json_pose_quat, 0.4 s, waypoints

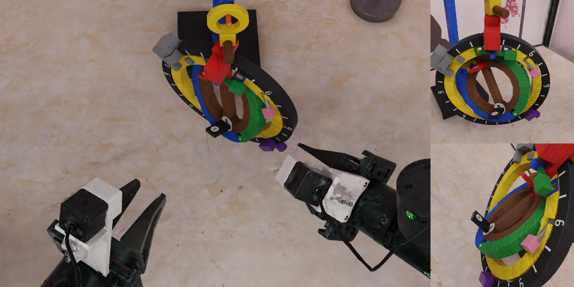R 209 -107 270, 66 63 -42, 74 -45 50, 30. L 152 76 306, 84 -52 -15, -52 -86 5, 28. Camera -6 -1 845, 39 0 -92, 0 -100 0
{"right": {"position": [0.209, -0.107, 0.270], "rotation": [0.050, -0.659, -0.524, -0.537], "gripper": 0.030}, "left": {"position": [0.152, 0.076, 0.306], "rotation": [0.192, 0.736, -0.188, 0.621], "gripper": 0.028}}

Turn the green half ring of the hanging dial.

{"right": {"position": [0.229, -0.096, 0.234], "rotation": [0.200, -0.734, -0.316, -0.567]}, "left": {"position": [0.153, 0.081, 0.303], "rotation": [0.167, 0.736, -0.200, 0.625]}}
